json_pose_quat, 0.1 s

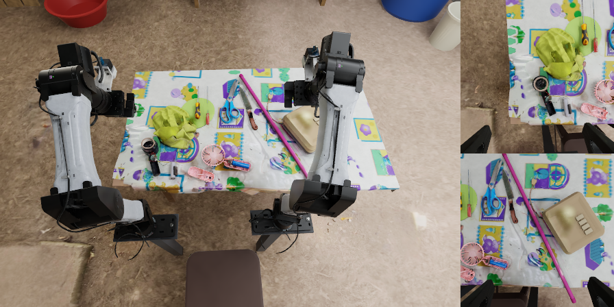R 277 -275 321, 48 0 -88, -1 -100 -1, 94. L 279 265 298, 44 -1 -90, -5 -100 -1, 94. Camera -190 -35 885, 47 -3 -88, -5 -100 1
{"right": {"position": [0.277, -0.275, 0.321], "rotation": [0.003, -0.969, 0.008, -0.247], "gripper": 0.094}, "left": {"position": [0.279, 0.265, 0.298], "rotation": [0.000, 0.974, -0.026, 0.227], "gripper": 0.094}}

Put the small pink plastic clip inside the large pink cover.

{"right": {"rotation": [0.004, -0.969, 0.008, -0.246], "gripper": 0.095}, "left": {"position": [0.280, 0.268, 0.310], "rotation": [0.003, 0.970, -0.006, 0.242], "gripper": 0.095}}
